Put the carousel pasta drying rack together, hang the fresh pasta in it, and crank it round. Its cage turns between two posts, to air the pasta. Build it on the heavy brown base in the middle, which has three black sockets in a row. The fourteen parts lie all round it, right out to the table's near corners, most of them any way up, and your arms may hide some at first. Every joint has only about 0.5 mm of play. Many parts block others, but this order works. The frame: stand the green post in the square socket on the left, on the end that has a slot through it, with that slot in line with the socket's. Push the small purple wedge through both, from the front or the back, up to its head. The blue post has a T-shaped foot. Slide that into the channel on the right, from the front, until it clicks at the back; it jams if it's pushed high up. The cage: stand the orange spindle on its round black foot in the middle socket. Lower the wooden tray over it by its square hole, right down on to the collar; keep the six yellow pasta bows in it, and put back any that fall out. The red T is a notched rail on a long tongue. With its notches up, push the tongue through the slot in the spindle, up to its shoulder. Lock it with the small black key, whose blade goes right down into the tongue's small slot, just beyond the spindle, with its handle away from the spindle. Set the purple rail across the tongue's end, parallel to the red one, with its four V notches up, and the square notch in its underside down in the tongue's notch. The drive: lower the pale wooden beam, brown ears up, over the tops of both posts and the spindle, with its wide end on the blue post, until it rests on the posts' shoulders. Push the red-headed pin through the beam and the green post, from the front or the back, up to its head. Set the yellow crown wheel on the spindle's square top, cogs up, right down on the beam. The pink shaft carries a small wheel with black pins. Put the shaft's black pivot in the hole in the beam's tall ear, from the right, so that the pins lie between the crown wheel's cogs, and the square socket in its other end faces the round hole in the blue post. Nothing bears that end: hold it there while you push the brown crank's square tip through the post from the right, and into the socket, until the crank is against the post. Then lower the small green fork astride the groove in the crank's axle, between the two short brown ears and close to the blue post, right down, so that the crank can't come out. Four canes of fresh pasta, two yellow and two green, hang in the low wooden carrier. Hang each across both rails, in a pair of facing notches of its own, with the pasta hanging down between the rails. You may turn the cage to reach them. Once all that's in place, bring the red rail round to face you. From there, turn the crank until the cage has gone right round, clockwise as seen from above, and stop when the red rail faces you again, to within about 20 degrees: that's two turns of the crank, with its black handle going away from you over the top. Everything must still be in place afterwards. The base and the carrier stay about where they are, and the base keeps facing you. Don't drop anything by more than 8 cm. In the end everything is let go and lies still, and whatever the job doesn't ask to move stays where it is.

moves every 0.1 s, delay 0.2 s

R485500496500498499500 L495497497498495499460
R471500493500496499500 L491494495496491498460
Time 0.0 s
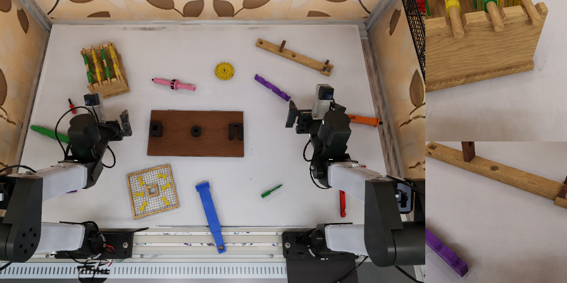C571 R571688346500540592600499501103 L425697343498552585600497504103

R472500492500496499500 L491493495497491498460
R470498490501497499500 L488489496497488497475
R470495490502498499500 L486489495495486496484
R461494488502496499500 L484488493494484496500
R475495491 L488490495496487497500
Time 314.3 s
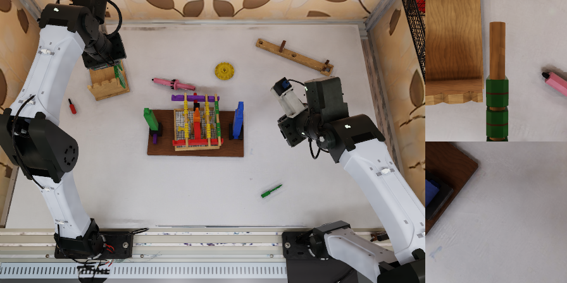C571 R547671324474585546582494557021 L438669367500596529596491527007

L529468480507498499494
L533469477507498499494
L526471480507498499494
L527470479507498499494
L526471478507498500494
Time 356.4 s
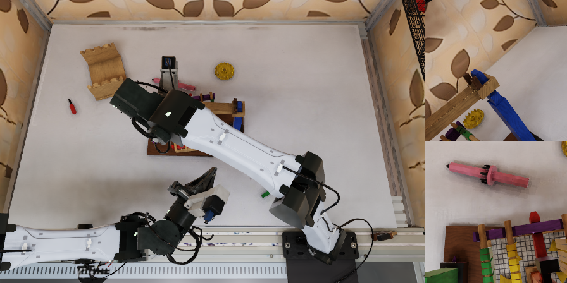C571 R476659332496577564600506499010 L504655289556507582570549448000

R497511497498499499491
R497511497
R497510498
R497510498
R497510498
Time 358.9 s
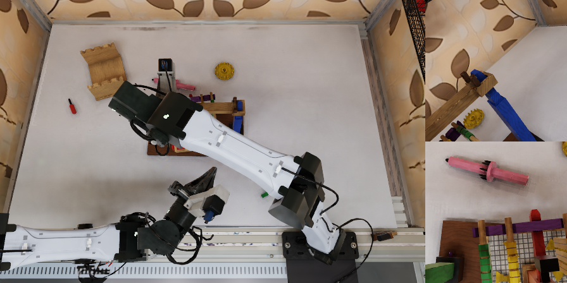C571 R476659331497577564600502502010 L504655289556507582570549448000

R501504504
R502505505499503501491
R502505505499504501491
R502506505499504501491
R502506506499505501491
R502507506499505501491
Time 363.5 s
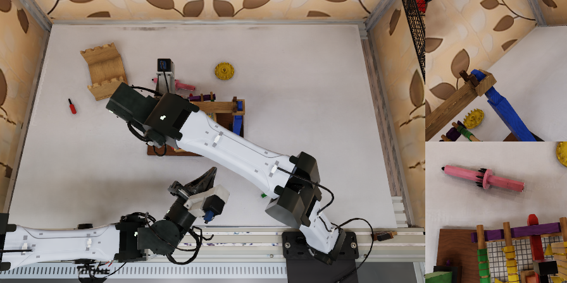C571 R476659332499575567600501500010 L504655289556507582570549448000

R497504495494498503491
R497504496495498503491
R497504497496499503491
R497504497496499503491
R497504497496499503491
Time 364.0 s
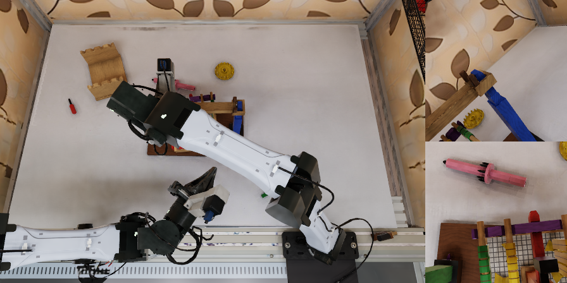C571 R476659331498576565600501502010 L504655289556507582570549448000

R497504497496499503491
R497504497496499503491
R497504497496499503491
R497504497496499503491
R497504497496499503491
R497504497496499503491
R497504497496499503491
R499500498498499502491
R501496499500499501491
R501494497499498501491
R500494494498496501491
R501494494498496502491
R501494494498496502491
R501495494498497502491
R500495493499497502491
R499496494499498502491
R498496496499498502491
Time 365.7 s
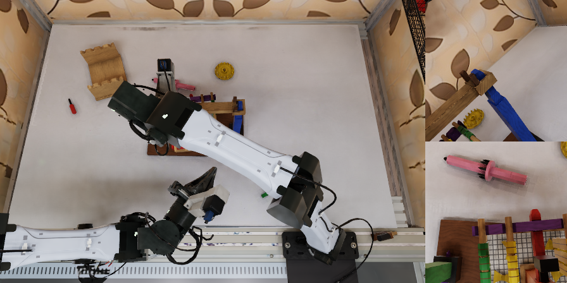C571 R476659331497577564600501503010 L504655289556507582570549448000

R500497498
R501497500
R502498500
R503499498
R501499495499498502491
R499500493498498502491
R497500494498498502491
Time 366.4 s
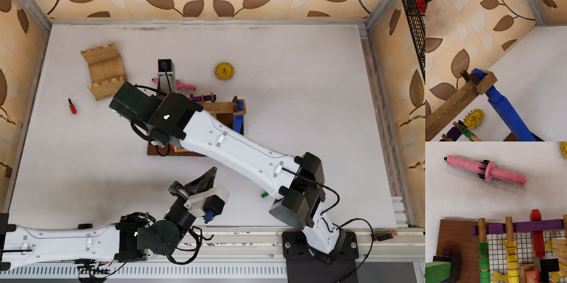C571 R477659331496577564600501504010 L504655289556507582570549448000

R498501496
R499504499498500502491
R501506502498502502491
R501510505498504501491
R500515507498506501491
R500514506498505501491
R500518507498506500491
R501521507497506500491
R501522507497506500491
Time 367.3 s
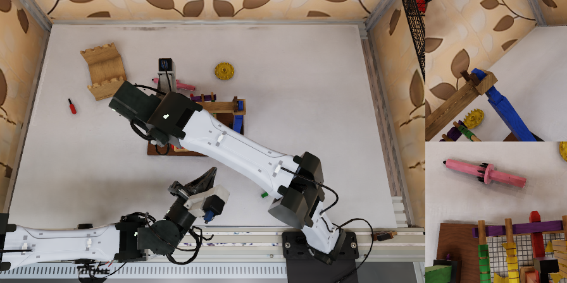C571 R476659332497576565600502502010 L504655289556507582570549448000

R501525505496504500491
R500528503496503500491
R498530501495503500491
R497532500494502501491
R496533498492501501491
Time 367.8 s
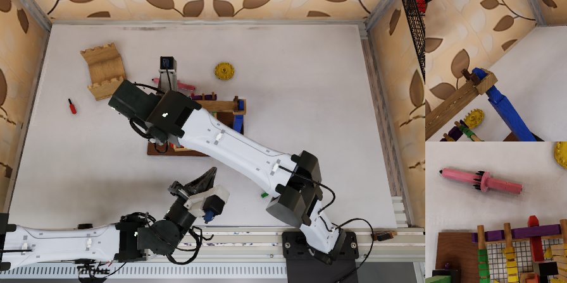C571 R477659334499574567600503498010 L504655289556507582570549448000

R495534498492501501491
R495534497491501501491
R495534497491501501491
R495534497491501501491
R495534497491501500491
R495534497491501500491
R495534497491501500491
R495534497491501500491
R496534497491501500491
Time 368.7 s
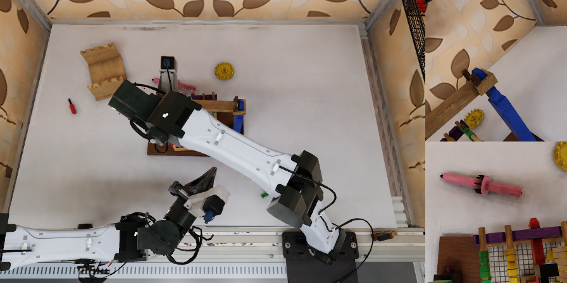C571 R477659334499574568600503497010 L504655289556507582570549448000

R496534497491501500491
R496534497491501500491
R496534497491501500491
R496534497491501500491
R496534497491501500491
R500500500500500500491
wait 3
L495501498496499496500
L490503497492498492500
L484504496486496486500
L479506494483495483500
L476509495480494481500
L475513496479494482500
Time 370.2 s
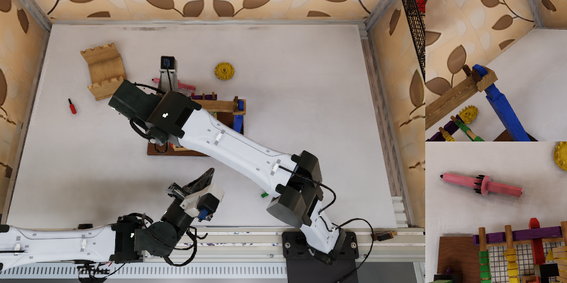C571 R477659334499574568600503497010 L501654287556508583576536445000

L475514497479493482500
L475515497478493482500
L475516498478493482500
L475516500478493483500
L474515501479493483500
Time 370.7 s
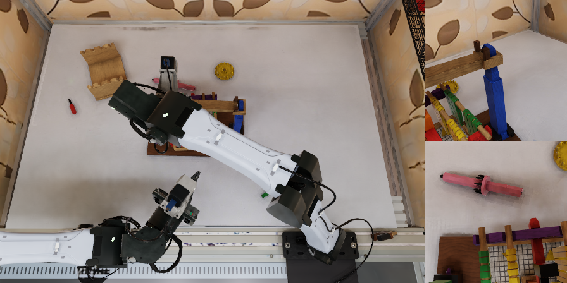C571 R477659334499574568600503497010 L493654286554514583584501445000

L474516502479493483500
L475515503479493483500
L476516503479494483500
L476517504478494484500
L476517505478495484500
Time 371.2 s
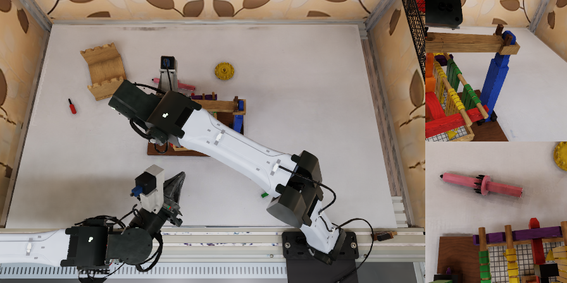C571 R477659334499574568600503497010 L485654286553520582583466455000

L476517505478495484500
L477517505478496484500
L477518504478496484500
L477519504478496484500
L477519504478497484500
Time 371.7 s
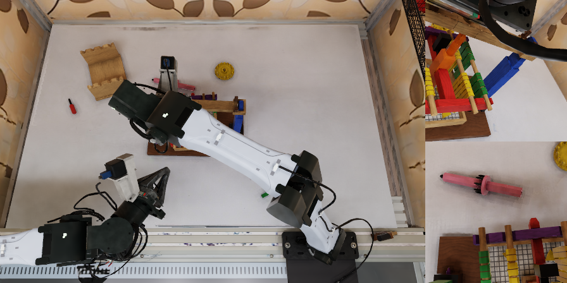C571 R477659334499574568600503497010 L476654289553525581571435473000

L478519505478498485500
L478519505478498485500
L480519503477500484500
L482519502477501484500
L483519501478502484500
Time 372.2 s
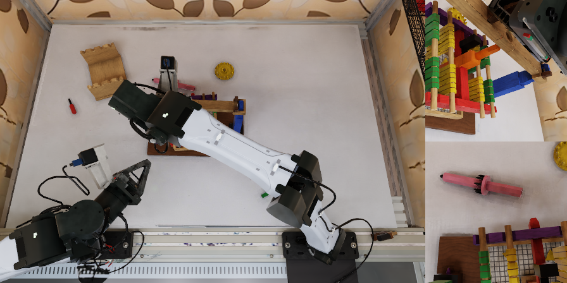C571 R477659334499574568600503497010 L464655294553529580553415495000

L487519499479504484500
L490517497480506484500
L492516496481507484500
L493514496482508483500
L494512496483509482500
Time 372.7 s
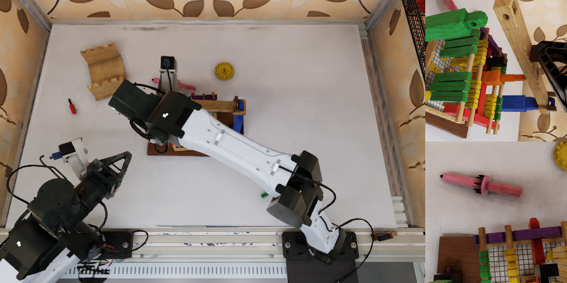C571 R477659334499574568600503497010 L452659300552535578534408518000

L497512496484510483500
L503511494486511486500
L505508493489511488500
L504504493493509490500
L501502496495506492500
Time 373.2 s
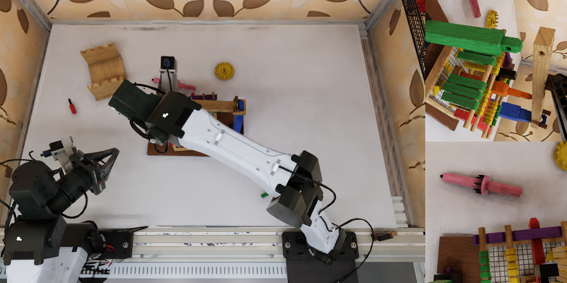C571 R477659334499574568600503497010 L446663302558538572517408535000

L500500497496505493500
L501500497496505495500
L499500498496504495500
L499498499497504495500
L498496500498503495500
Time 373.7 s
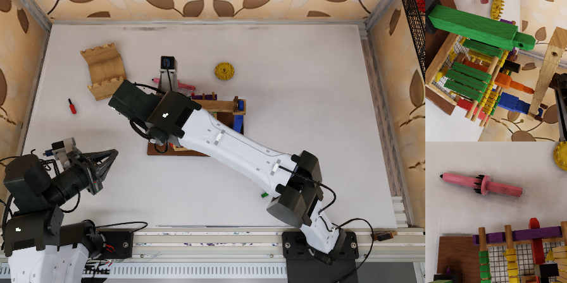C571 R477659334499574568600503497010 L444665303562538568510410542000

L500495499499503496500
L502494497500503498500
L504494497501503498500
L503494497501503499500
L503494498
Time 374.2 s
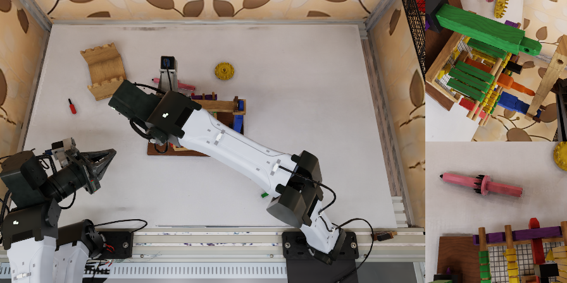C571 R477659334499574568600503497010 L443665303564538567507411544000

L502495498
L502496499
L501498499
hold
hold
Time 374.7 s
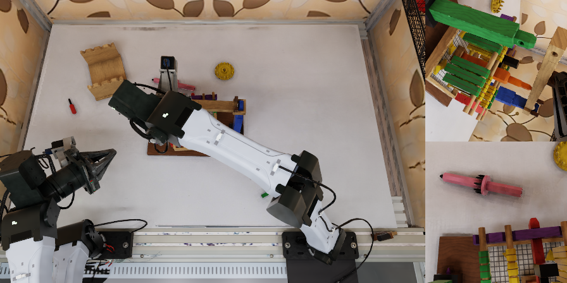C571 R477659334499574568600503497010 L443664303565537566508410543000

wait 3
R500498500
R500495499501500500491
R500495498500499500491
R502494499
R502494497500498499491
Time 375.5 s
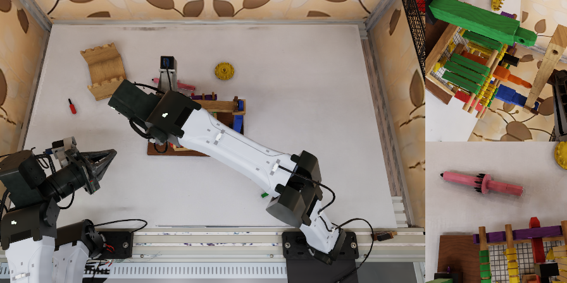C571 R477659334499574567600503497010 L443664302566537566508410543000

R502494495499497499491
R502494493499496499491
R501494491498495499491
R501494490498494500491
R501494490498494500491
R501494492499495500491
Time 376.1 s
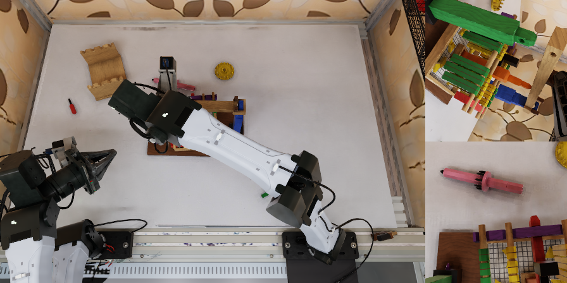C571 R477659333498575566600502500010 L443664302566537565508410543000

R501493494
R501493495
R501493496
R501493496
R502493496
R502493496
R501493496
R501493496
R501493496
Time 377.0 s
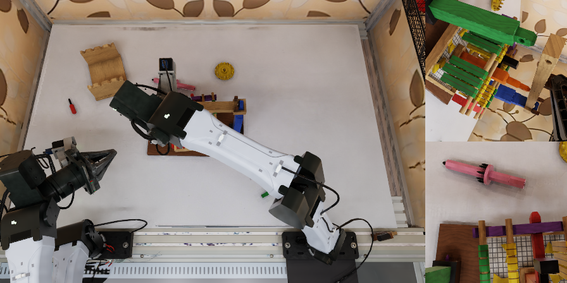C571 R477659332497576565600502502010 L443664302566537565508410543000

R501493496
R501493496
R501493496
R502492496
R502490496
R502489496
R502487495
R502487494
R502487493500497501491
R502487492501496501491
R502487490501496502491
R502487490501496502491
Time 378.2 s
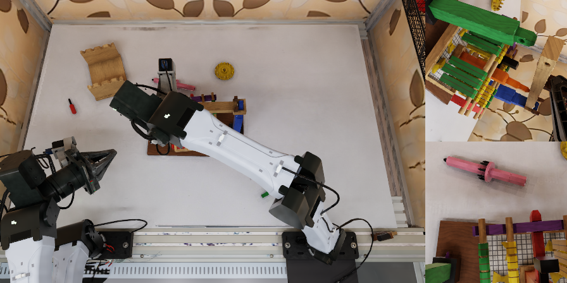C571 R477659331497577564600501504010 L443664302566537566508410543000

R501487490501496502491
R501487491500497502491
R501487491500497502491
R501487491500497502491
R501487491500497502491
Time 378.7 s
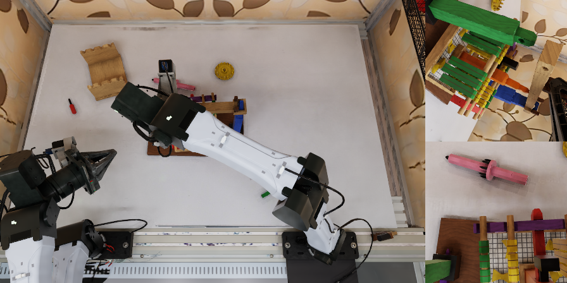C571 R477659331495577564600501505010 L443664302566537566508410543000

R502486493
R503478499505500502491
R503478500505501503491
R503479500505501503491
R503480500505501502491
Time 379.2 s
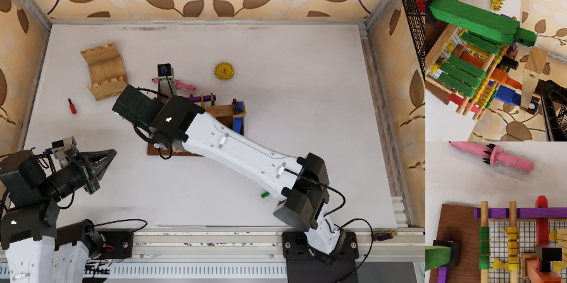C571 R476662328494580560600501509010 L443664302566537566508410543000

R502481500505501502491
R502484501504500501491
R501486501504500501491
R501487502504500500491
R500487502504500500491
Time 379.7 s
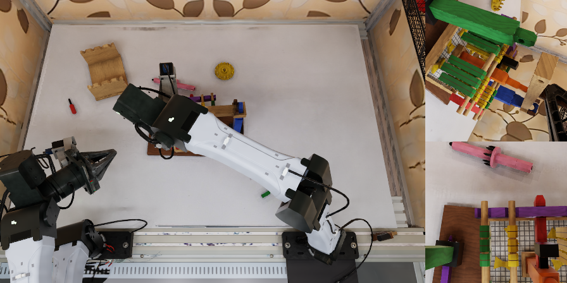C571 R477660328493579561600503507010 L443664302566537566508410543000

R500488502504499500491
R500488502504499500491
R500489502504499500491
R500489502504499500490
R500490502504499500490
R499491503504499500490
R499491503504499500490
R499491503504499500490
R499492503503499500490
R499492503503499500490
R499493503503499500490
R499493503503499500490
R499493502
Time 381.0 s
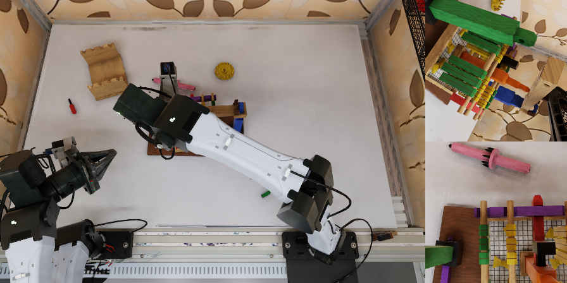C571 R477659328493579561600503507010 L443664302566537566508410543000

R499494502
R499494502
R499494502
R498495502
R498495502
R498495502
R498496502
R499497501
R499498501
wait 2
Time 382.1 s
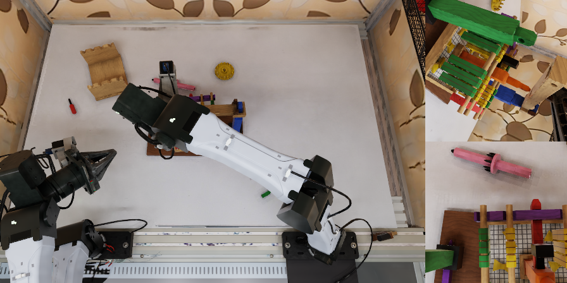C571 R477658328493578563600504507011 L443664302566537566508410543000

hold
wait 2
R501500501500501499490
hold
R501501501501501498490
R501505501500501497490
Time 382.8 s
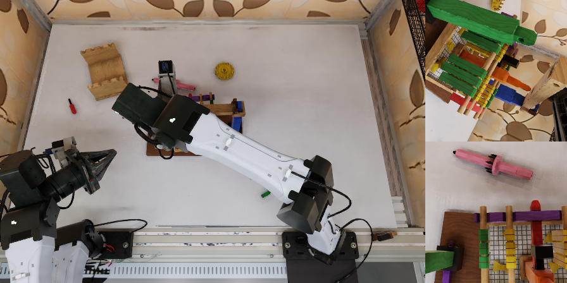C571 R476656329492577563600504508011 L443664302566537566508410543000

R501508501500502496490
R501508501500502496490
R501509502500502496490
R501511503500502495490
R502511505500503495490
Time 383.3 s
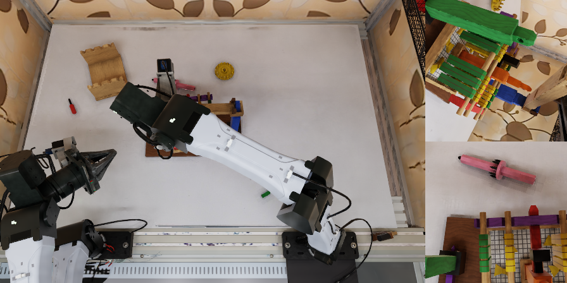C571 R475655328491576564600505509012 L443664302566537566508410543000

R502511506500503496490
R503511506500503496490
R503512506500503496490
R503512506500503496490
R503512506500503496490
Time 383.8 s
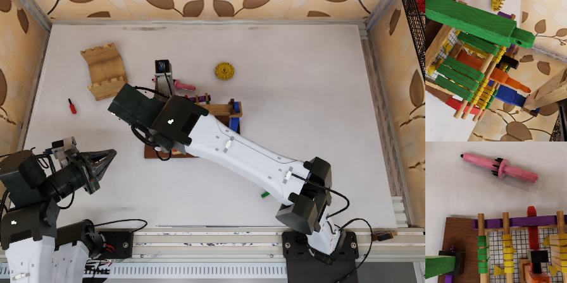C571 R475655327491577564599504509012 L443664302566537566508410543000

R503511506500503496490
R504510506500503496490
R504509505500503497490
R504509505500503497490
R504507504501503498490
R504506504501503498490
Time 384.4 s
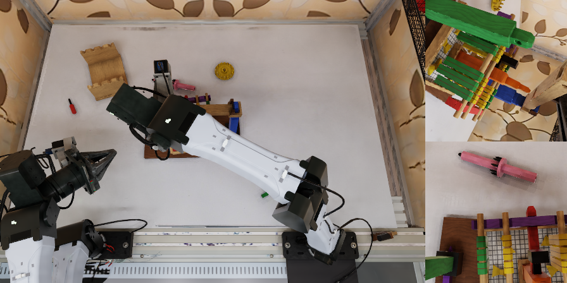C571 R475656328492577563600503509012 L443664302566537566508410543000

R503506503500503500491
R507525501491505502491
R504539498486505503491
R499542494484503504491
R493536489485502505491
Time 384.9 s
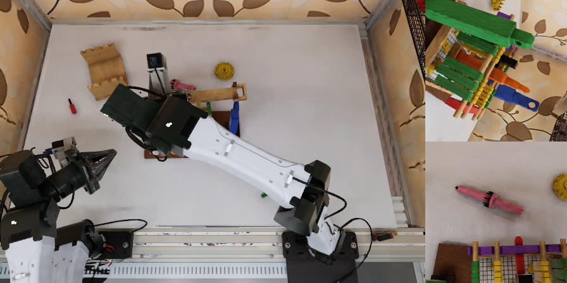C571 R477648331497567574599495509010 L443664302566537566508410543000

R489528487487501507491
R488523488489500506491
R490520491490499505491
R492515492492499503491
R492513493493499504491
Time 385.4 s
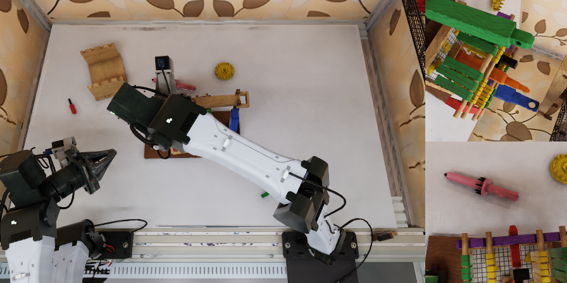C571 R478654331498572570600497506010 L443664302566537566508410543000

R492512493494499504491
R492511495494499504491
R492511495494499504491
R492510495494499504491
R492510495495499504491
R492510495495499504491
R492510495495499504491
R492510495495499504491
R492510495495499504491
R492510495495499504491
